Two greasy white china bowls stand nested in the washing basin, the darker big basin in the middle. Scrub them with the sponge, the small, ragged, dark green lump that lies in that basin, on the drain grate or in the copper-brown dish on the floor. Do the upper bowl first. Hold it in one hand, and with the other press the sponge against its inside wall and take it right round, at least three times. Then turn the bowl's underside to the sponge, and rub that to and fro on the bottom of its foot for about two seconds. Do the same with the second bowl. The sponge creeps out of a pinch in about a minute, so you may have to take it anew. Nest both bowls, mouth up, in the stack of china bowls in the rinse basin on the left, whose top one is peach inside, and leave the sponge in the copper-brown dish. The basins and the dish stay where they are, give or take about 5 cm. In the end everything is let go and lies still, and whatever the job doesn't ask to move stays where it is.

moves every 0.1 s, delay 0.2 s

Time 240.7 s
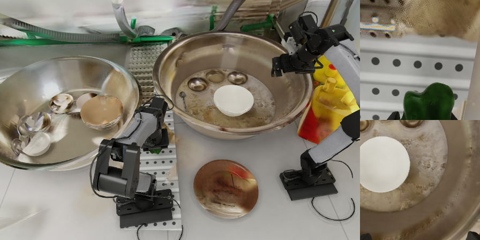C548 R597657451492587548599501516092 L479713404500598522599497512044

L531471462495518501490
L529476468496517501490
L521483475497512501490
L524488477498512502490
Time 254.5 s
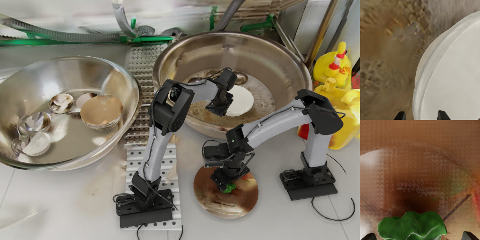C548 R546727375503600500581498559083 L550713457530586542549448570032

R494503500500500503500
R495503500
R495503500 L500501498
R496503500 L500501498
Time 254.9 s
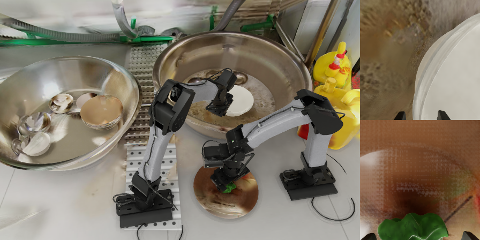C548 R546727375502600500581498559083 L550714457530586542549448570032

R496502501 L500501498
R498501501 L500501498
L500501498
L500502498
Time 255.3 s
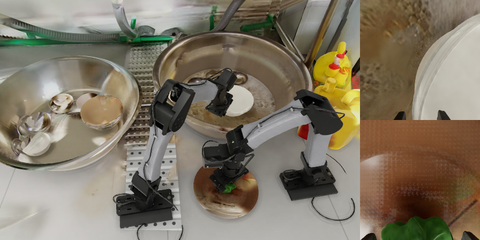C548 R545728375500600500581500559083 L550714457530585542548448570032

L500501498
L500501498
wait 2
R500499500500500500495 L500500499500501500468
R500499500500500500495 L500500499500501500468
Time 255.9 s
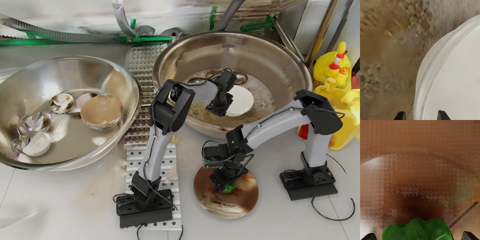C548 R545728375500600500581500559083 L550714457530586542549448571032

R500500500500500500494 L500500499500501500488
R500500500500500500494 L501499500500500499495
R500499500500500500494 L500499500500500499495
R500500500500500500494 L500499500500500499495
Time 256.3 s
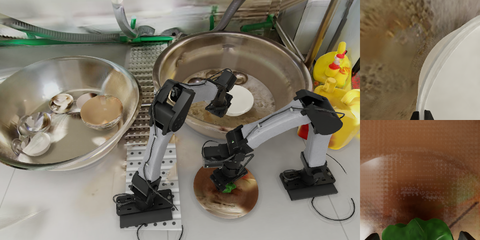C548 R545728375500600500581500559076 L549714457530586542549449570006

R500499500500500500494
R500500500500500500494
R500500500500500500494
R500499500500500500494
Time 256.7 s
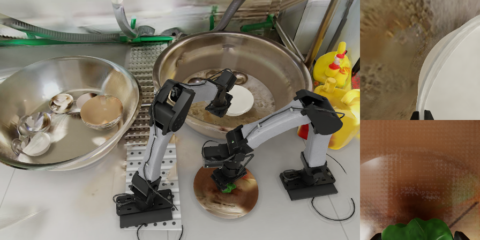C548 R545728375500600500581500559067 L550714457530586542549448570006

R500500500500500500494
R500499500500500500494
R500499500500500500494
R500500500500500500494
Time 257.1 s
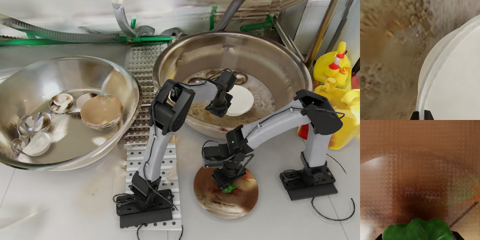C548 R545728375500600500581500559058 L550714457530586542549448570006

R500500500500500500494
R500499500500500500494
R500500500500500500494
R500500500500500500495
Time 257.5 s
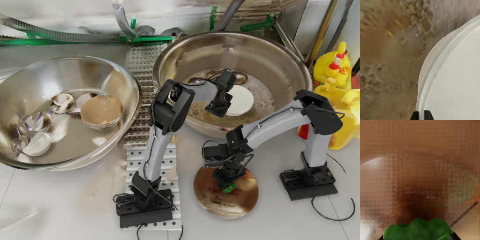C548 R545728375500600500581500559054 L550714457531586542549448570006

R500500500500500500507
hold
hold
hold
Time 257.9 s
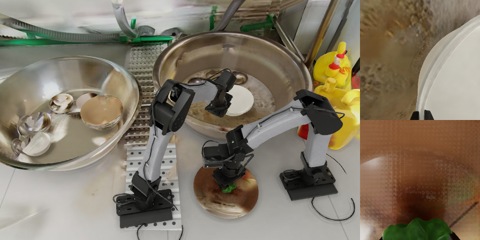C548 R545728375500600500581500559053 L550714457531586542549448570006

hold
R500487500 L500490500
R500475500 L501481501
R500455500 L502460503
R498438500 L504439505
R504433497502502504500 L505435506506499499495
R514436494504503504500 L507438509513498497495
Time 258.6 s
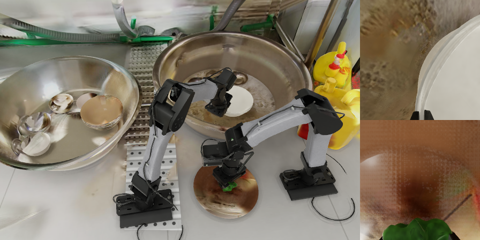C548 R545723375502600500581499559053 L548712456529588538550452572006

R523443492506505503500 L506446507517497497495
R520457493506505502500 L506449508517497497495
R521459500507507504500 L507445508521496496495
R523457508508510505500 L508443507523496495495
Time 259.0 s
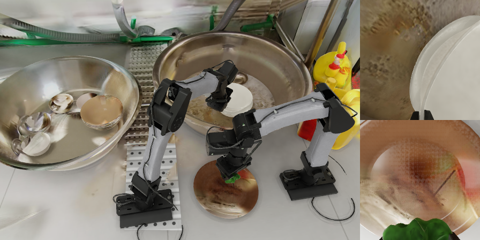C548 R546706373497600501581501558053 L547705455525589538551454573006

R525452512508511507500 L508442507525495495495
R527451517508512509500 L510439511528494493495
R528454522508512509500 L512437515531493492495
R530458526507513508500 L511436516532492491495
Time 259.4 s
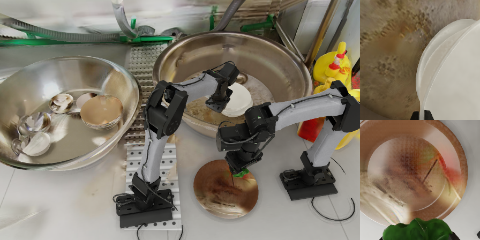C548 R552696375494600507585501552053 L544701452521587544553452570006

R523468521506511506500 L512440518529493491495
R521471526506511506500 L512439518529493490495
R521471530506512507500 L510438517530492490495
R523467536507513509500 L509437514532492490495
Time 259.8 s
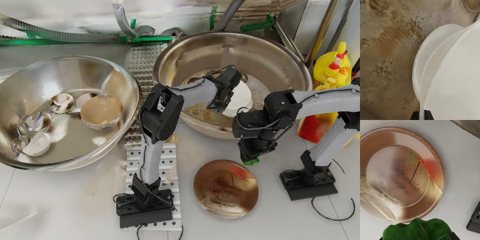C548 R560687380489599511589504545053 L544697450518581556553444564006

R520470529506511509500 L510437514529493490495
R519471530507510508500 L510435515530492489495
R517473533507510508500 L509433515532492489495
R518471540507512508500 L507433512533491489495
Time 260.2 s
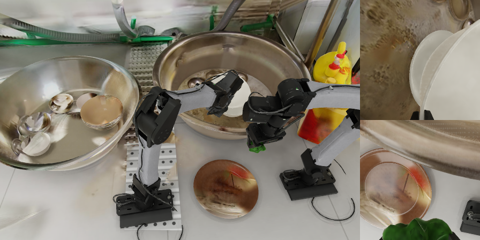C548 R566681389486598516594508534053 L543695449516574565553438558006

R515474532507508508500 L508435513530492489495
R513473532508507508500 L508433513531492489495
R511473535508507508500 L506432512532492489495
R510471542509509508500 L505431509534491490495
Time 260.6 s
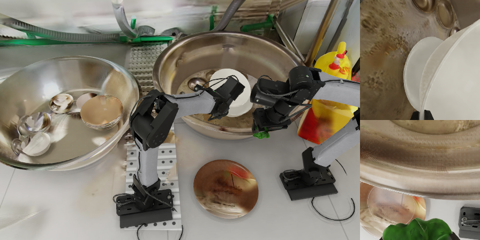C548 R570676399484596521597512522053 L542693448513565575552431551006

R507474532509506508500 L506432510530492489495
R503475532509505508500 L507434512526493487495
R501474536509506508500 L506437513522493487495
R500471545510509509500 L505441511520494487495
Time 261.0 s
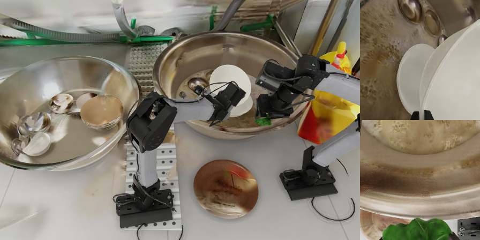C548 R573671410483595527598514512053 L542690447511555583553426542006

R496475535509506508500 L506444510518494487495
R489479536509505508500 L506445509517494487495
R485479540510506508500 L506449509516495488495
R482475548511509509500 L506457509514496489495
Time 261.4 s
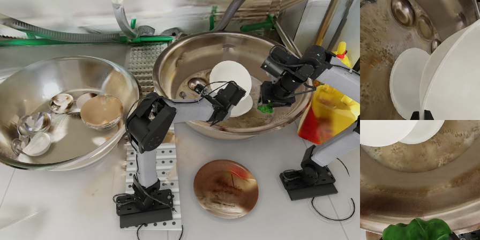C548 R576667421483593533598517503053 L542687448511550586552424539006

R483477538510507509500 L506467509511496491495
R480477538511507509500 L506477507507498493495
R478477540512508509500 L505486504504499495495
R474475547513511509500 L504494502
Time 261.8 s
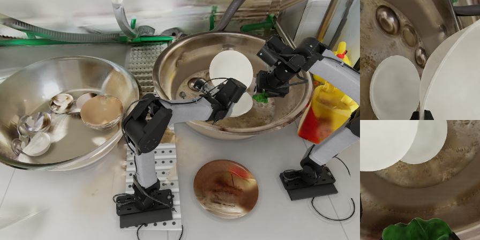C548 R573664431483591537598520495053 L542678450510540591545417532006

R471475550514513509500 L502501500
R469475548514514509500 L502503499
R471476544513514509500 L502503499
R479478534512512508500 L502503500
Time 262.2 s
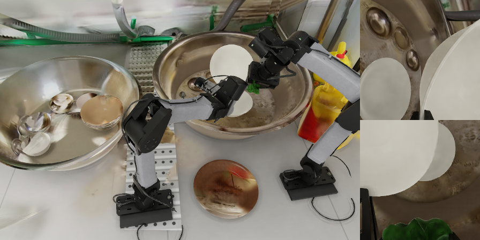C548 R566662442483589543597523490053 L543674451511537592542414529006

R482480529511511508500 L502503500
R483480525511511507500 L501504500
R482480525511510507500 L501504500
R483482523510509507500 L501505500
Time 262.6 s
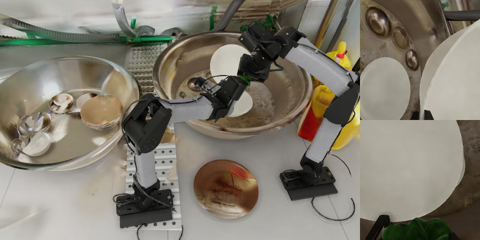C548 R560660450485586549595526483053 L543674451511536593542414529006

R486483520509508507500 L501505499
R486482517509507507500 L501504499
R486482516509506507500 L501505500
R486483516509506506500 L500504500
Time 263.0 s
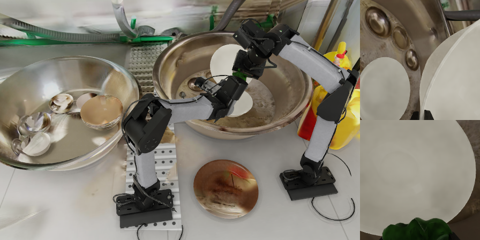C548 R557659455487585552594528478053 L543674451511536592542414529006

R486484515508506506500 L500504500
R487485514508505506500 L500504500
R489485510507504505500 L499504500
R491486508507504505500 L499504500
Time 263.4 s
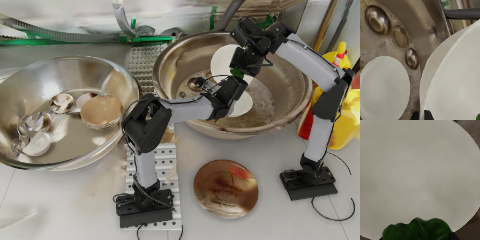C548 R555658458488583554592529475053 L544674451512537592541414529006

R492485507507503505500 L499504500
R493487506506503505500 L499503500
R492487506506503505500 L499503500
R492487506506502505500 L499503500
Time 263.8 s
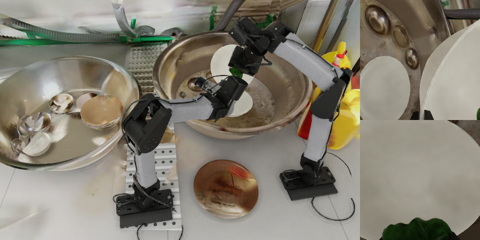C548 R555658459488583555592530474053 L544674451512537592541414529006

R492488505506502504500 L500502500
R494492504504501503500 L500502500
R496495503503501502500 L500502500
R498498503
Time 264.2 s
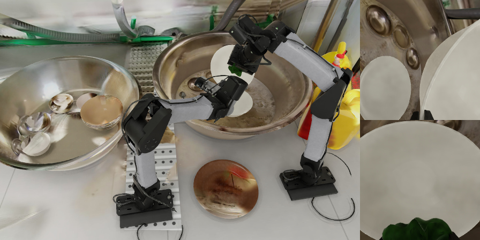C548 R554655459487580558591533474053 L544674451512537592542414529006

hold
hold
hold
hold
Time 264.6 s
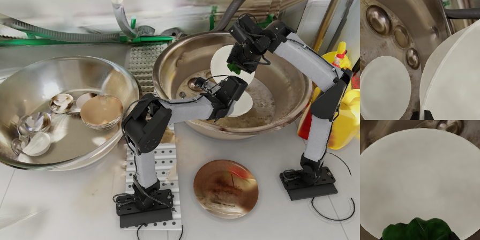C548 R553654460486579560590535474053 L544674451512537592542414529006

hold
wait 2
R500509512
R500518524500501500500
R500526534499502499500
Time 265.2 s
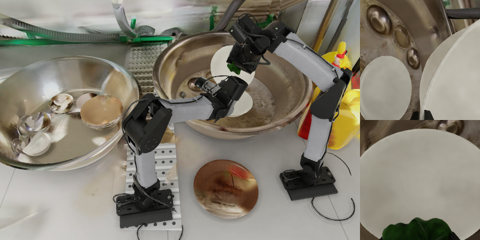C548 R553654460486579560590535474053 L544675451512537592542414530006

R501528531
R509527529499502496500
R517525525499502494500
R525524527500503493500
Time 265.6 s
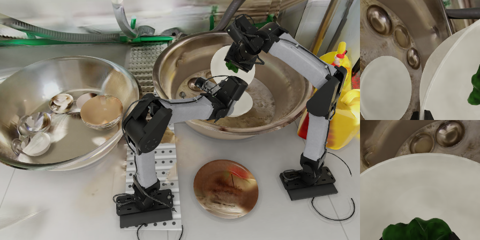C548 R553660469489578561589535471053 L544675451512537592542414530006

R533525517498504491500
R538529505496504489500
R538526495495504489500
R533523482492501492500 L499495501
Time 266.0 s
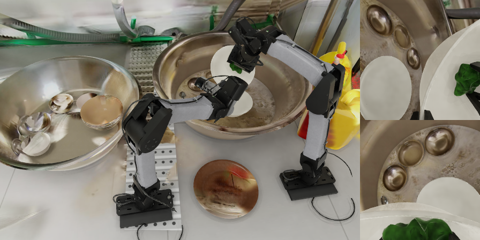C548 R559667476496580561589530466053 L544675451512538592543415530006

R530521472490500494500 L497488502504498497495
R526518472490499495500 L495485504505497497495
R514523466487497498500 L494485505505496497495
R503529460484496500500 L492485506505496496495
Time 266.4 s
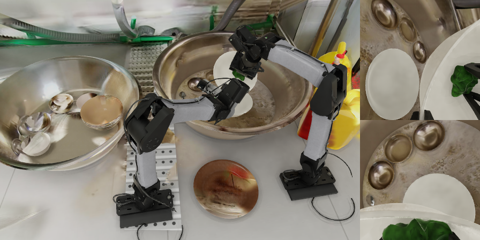C548 R562674473499581558590526465053 L546679449514542590546417532006

R499531457483495500500 L493485506505496496495
R489531458484495502500 L493485506505496496495
R479528460486495505500 L494484506505496495495
R479525463487496506500 L496483505505497495495
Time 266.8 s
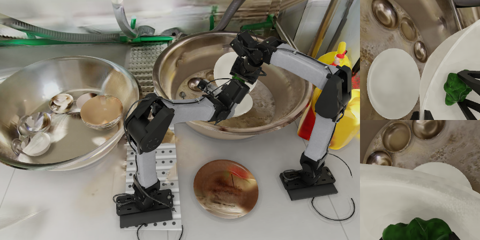C548 R561677468495584555590527466053 L545679449513542590548418532006

R475518472489494507500 L499484503504498495495
R470513479490493508500 L503485502504500494495
R464511484491491509500 L505486500503501494495
R459506491493491508500 L508488500502502494495
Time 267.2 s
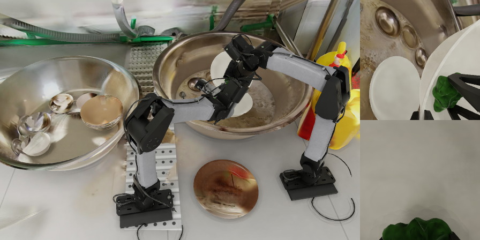C548 R553677465488582555589534469053 L542679450509541591547418532006

R455505496494491508500 L510492499501504495495
R455504499495492507500 L515496497500505495495
R466496511498495506500 L515498497500506496495
R476487523502498506500 L515499496499506497495
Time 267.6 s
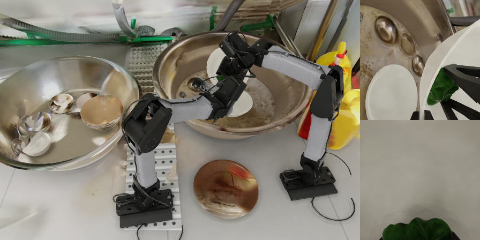C548 R544674467480580557588540474053 L540676451505538592544416532006

R493486527503500502500 L516501495499507499495
R508488531504503499500 L517504494498508500495
R514492530504503496500 L518508492496509502495
R527498530503504493500 L517512491495510504495
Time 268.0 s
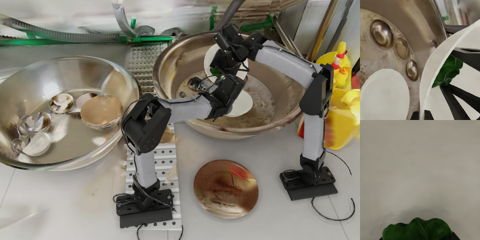C548 R538668472478577559586544475053 L539672453504534594538412530006

R538502529502506491500 L515515491494509506495
R546504529501507490500 L513516491494508507495
R554508523499509487500 L510515491495507507495
R563511518498510485500 L507514492495505508495
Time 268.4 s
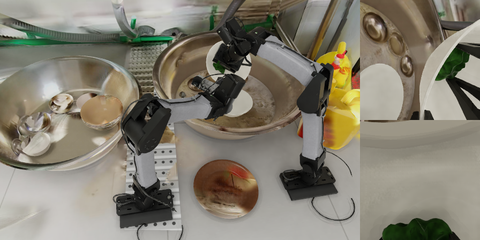C548 R542665476480577560587542475053 L541672453509533594535411528006

R568515511496511482500 L505513492496503508495
R568522497494510482500 L502512493497502509495
R565529484491509481500 L500511494497501509494
R557531479490507483500 L497511496498499509494
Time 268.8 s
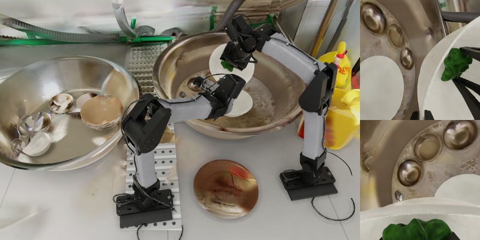C548 R552666479487579560588537470053 L544673452514535593536411528007

R542532471487503486500 L494508500499498507494
R534534464484501489500 L492506502499497505494
R529530467485500491500 L492503504500496504494
R517531461483499495500 L491501506501495502494
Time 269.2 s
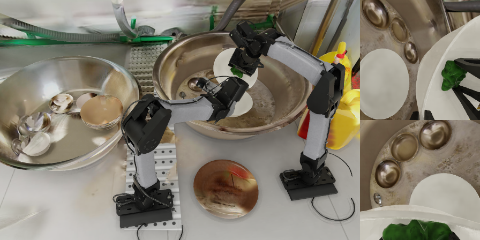C548 R561672475495583556589528465053 L546675449516538591542414528007

R507533453481497498500 L491499507502494500494
R504533451481496498500 L492497507502494499494
R493532452482496500500 L493496508503494498494
R483530455483496503500 L495495508503495498494
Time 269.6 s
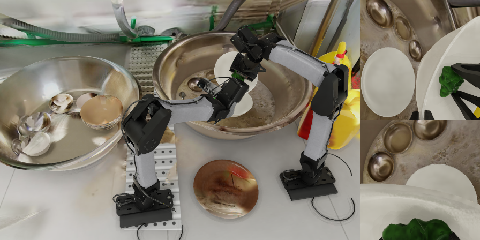C548 R561676471494585552589528465053 L546676448516540590546416530007

R483528458483496503500 L497495507502497497494
R478523467486495505500 L502495504502499496494
R473519474487493506500 L506496502501501496494
R466517479488491508500 L509497501501502495494
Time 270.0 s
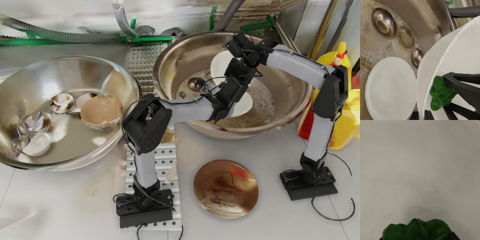C548 R554677466488584552588533467053 L542676450509539592546417531007

R461512487491491507500 L511497499500504495494
R458507494493492507500 L513498499500505496494
R456503497495492507500 L515498497500506496494
R466495510499495506500 L516500496499507497494
